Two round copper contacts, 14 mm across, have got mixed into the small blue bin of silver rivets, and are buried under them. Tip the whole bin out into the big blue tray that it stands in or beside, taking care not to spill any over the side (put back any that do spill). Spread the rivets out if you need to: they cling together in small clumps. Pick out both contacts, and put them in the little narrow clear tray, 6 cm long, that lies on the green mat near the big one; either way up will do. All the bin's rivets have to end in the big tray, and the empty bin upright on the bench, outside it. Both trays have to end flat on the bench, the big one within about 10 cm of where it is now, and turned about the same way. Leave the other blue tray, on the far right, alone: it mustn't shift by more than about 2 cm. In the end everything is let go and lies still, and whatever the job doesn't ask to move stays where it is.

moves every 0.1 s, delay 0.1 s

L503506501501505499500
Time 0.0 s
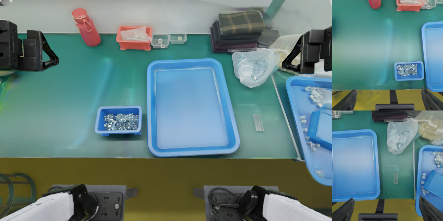C566 R571567303501590545600499499092 L434565305501587549600500498092

L506512501502509498500
L512519502505516496492
L517520501507522494492
L521521501508526493491
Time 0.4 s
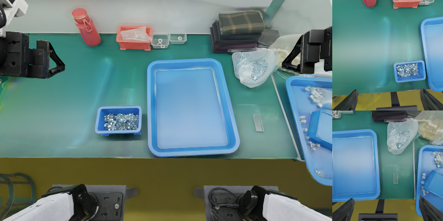C566 R571567303501590545600499499092 L435572306506587548600499490086

L523521502509528493495
L524522502509530493493
L524521502509530492495
L524520502510530492492
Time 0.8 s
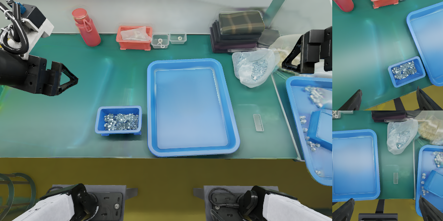C566 R571567303501590545600499499092 L439581306521585549595494470077

L525520503511530492494
L525521504511530492492
L524522504510530491495
L523523504510529491493
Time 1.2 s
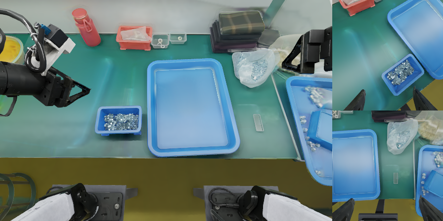C566 R571567303501590545600499499092 L445591307542579545581490442066

L522522504511529491495
L522521504512529491492
L521521504512529491494
L521521504512528490493
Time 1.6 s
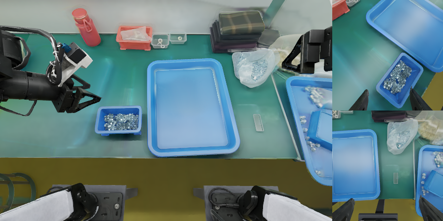C566 R571567303501590545600499499092 L450600308557574536564488424057

L521521505513528490495
L521521505513528490492
L521519505513527491494
L518511504512521492500
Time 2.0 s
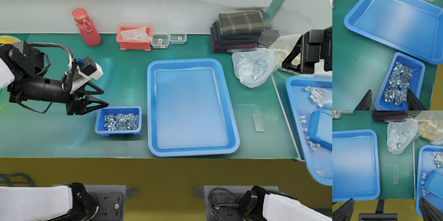C566 R571567303501590545600499499092 L455612308571567521538488408046

L515506506512518493495
L514503507511515493495
L513503508510514493500
L511500510510512494500
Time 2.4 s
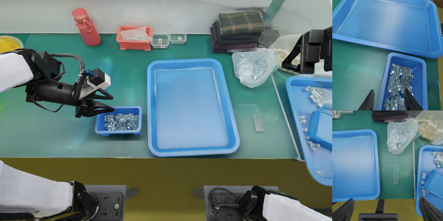C566 R571567303501590545600499499092 L459618307577563510520491403041

L509496511510510495500
L508496511509508495500
L508496511508508495500
L508497511507508494500
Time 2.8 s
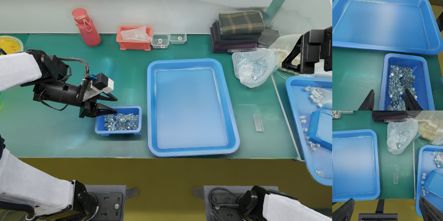C566 R571567303501590545600499499092 L461621307579561505512494401041

L508497511508508495500
L507495511508505495500
L506492511507503496500
L505491511506501496500
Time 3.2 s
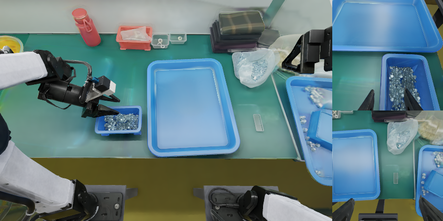C566 R571567303501590545600499499092 L462623307581559501504495400041

L504491511505501496500
L504491511505501496500
L504491511504501497500
L504493508503500497500
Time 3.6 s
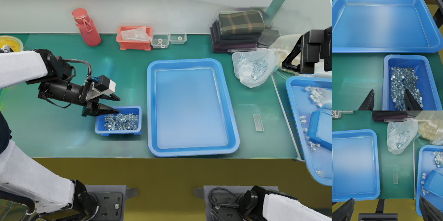C566 R571567303501590545600499499092 L462622309581558501503498400041

L503496504
L501498502
hold
hold
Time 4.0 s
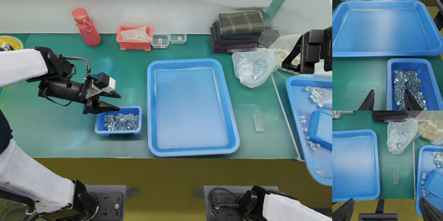C566 R571567303501590545600499499092 L463621310583556503503500400041

hold
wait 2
L502513499
L504526498
L505534495
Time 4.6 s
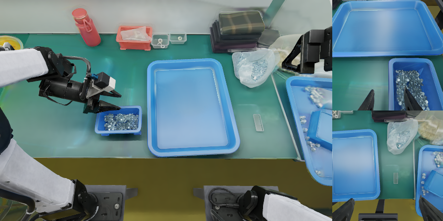C566 R571567303501590545600499499092 L463621311583556503503501400041

L505537487494500499500
L504525487493500499500
L503513488494499499500
L503506490496499500500
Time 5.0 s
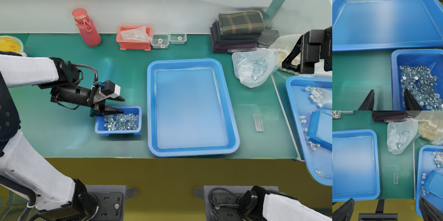C566 R571567303501590545600499499092 L464631312583556503502503400041

L502505490496499500500
L502505490496499500500
L502504490496499500500
L501504491497499500500
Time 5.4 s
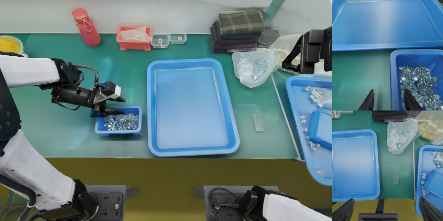C566 R571567303501590545600499499092 L464631311583555503502502400041

L500504493
L499504495
L498503497
L498503498499501502460
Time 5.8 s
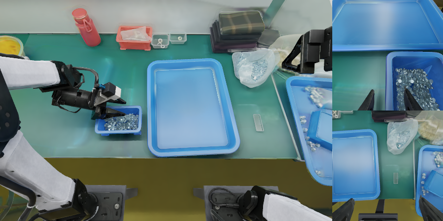C566 R571567303501590545600499499092 L465631310584554503503500400040

L498503499499501502460
L497504503502502503485
L498504503502502502489
L498504503502502502489
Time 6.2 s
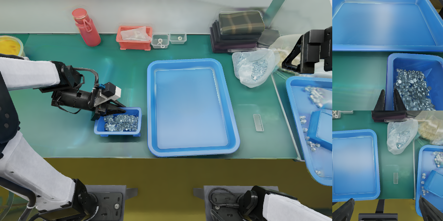C566 R571567303501590545600499499092 L465631308584554502504497400011

L498504503502502502489
L498493503501502502490
L498482503500501502490
L498465503498501502490
L498449505498501501490
L501443509
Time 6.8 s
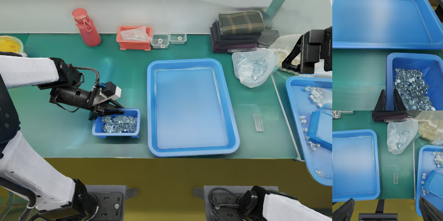C566 R571567303501590545600499499092 L464630307582557497502492400010

L504442515505497495490
L506455513505496494490
L507465510504496493490
L508471508504496493490
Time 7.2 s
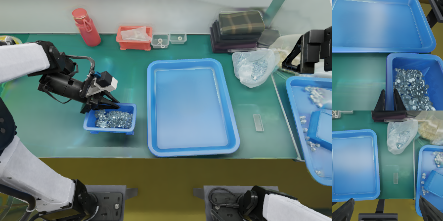C566 R571567303501590545600499499092 L462621307579561493500489401010

L508471508504496493490
L508471508504496493490
L508471508504496492490
L508474509504496492490
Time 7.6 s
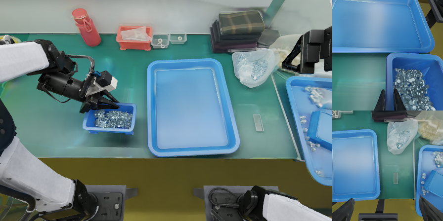C566 R571567303501590545600499499092 L462620307579561493500489401010

L508480508503496492490
L507487505501497494490
L505492503500497495490
L503495502500498497490
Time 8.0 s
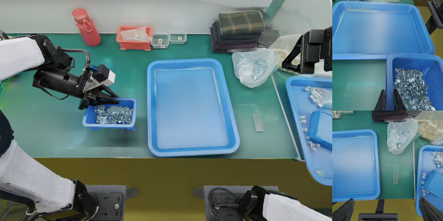C566 R571567303501590545600499499092 L463615309581558496501493400010

L501497501
hold
hold
hold
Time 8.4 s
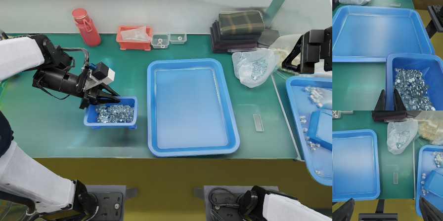C566 R571567303501590545600499499092 L464614310583556498502493400010

hold
L502500501499495502490
L504499503499490504490
L508498502497484507490
L512500497491479507490
L513503495487475507490
